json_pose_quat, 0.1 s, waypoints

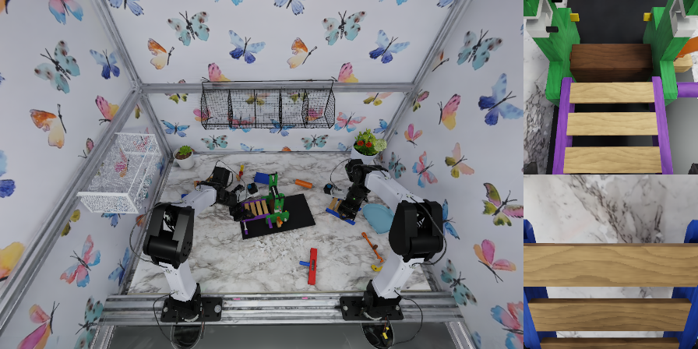R 338 -285 83, 1 1 -100, 83 -56 1, 83. L 356 114 89, 13 -70 -70, -98 -20 2, 94. Camera -117 68 881, 63 0 -78, -1 -100 0
{"right": {"position": [0.338, -0.285, 0.083], "rotation": [0.000, -0.883, -0.470, -0.007], "gripper": 0.083}, "left": {"position": [0.356, 0.114, 0.089], "rotation": [0.249, 0.718, -0.581, 0.292], "gripper": 0.094}}

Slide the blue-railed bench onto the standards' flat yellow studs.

{"right": {"position": [0.382, -0.287, 0.067], "rotation": [0.004, -0.882, -0.471, 0.010], "gripper": 0.041}, "left": {"position": [0.355, 0.114, 0.088], "rotation": [0.249, 0.715, -0.584, 0.293], "gripper": 0.095}}
